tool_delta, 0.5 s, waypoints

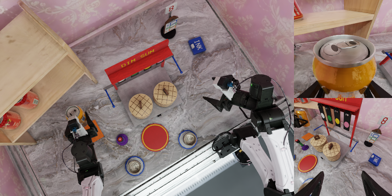R 236 904 198, -76 51 40, 47 -1 88, 78. L -275 1001 100, -34 32 88, 93 2 36, 66. Camera 1144, 0 98 18, 100 0 0

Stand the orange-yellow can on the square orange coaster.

R502500499500500500501 L474504460430518509487
